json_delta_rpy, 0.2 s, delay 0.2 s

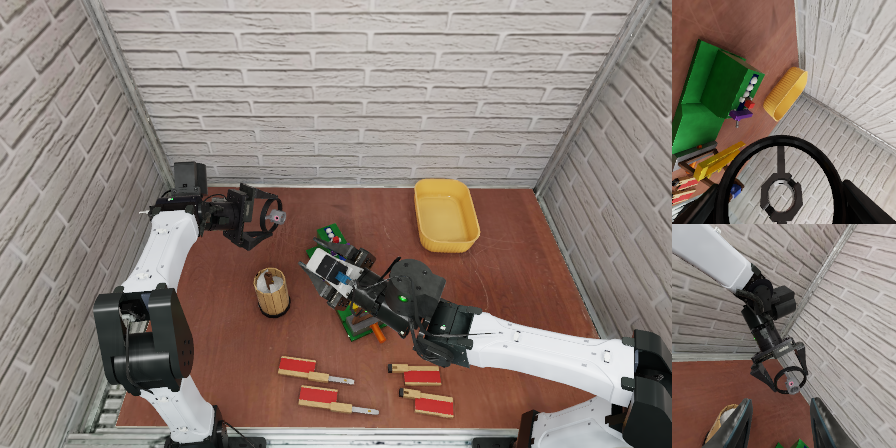R 241 106 367, 60 80 2, 69 -53 49, 45. L 429 215 248, 44 -74 -50, 61 -17 78, 80. Camera -131 70 901, 63 0 -77, 0 -100 0

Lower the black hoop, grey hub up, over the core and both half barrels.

{"right": {"position": {"x": 12.1, "y": 9.1, "z": -2.7}, "rotation": {"roll": 6.5, "pitch": 4.2, "yaw": -0.3}, "grip": 0.50}, "left": {"position": {"x": -11.3, "y": -2.2, "z": 20.2}, "rotation": {"roll": -4.8, "pitch": 4.5, "yaw": 1.6}, "grip": 0.42}}
